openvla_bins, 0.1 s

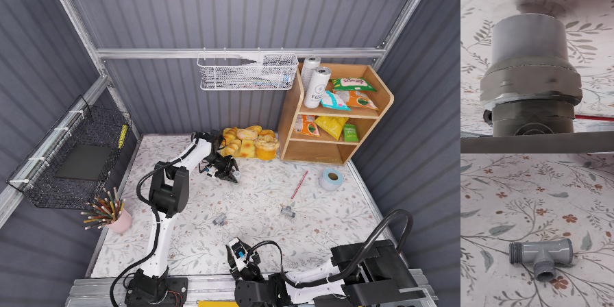R 10 316 659, -46 -47 75, 86 -45 25, 40. L 27 103 835, 68 61 42, 27 -73 62, 41. Camera 791, -1 -64 -77

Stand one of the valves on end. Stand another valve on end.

128 128 128 128 128 128 0 127 130 130 127 128 128 0
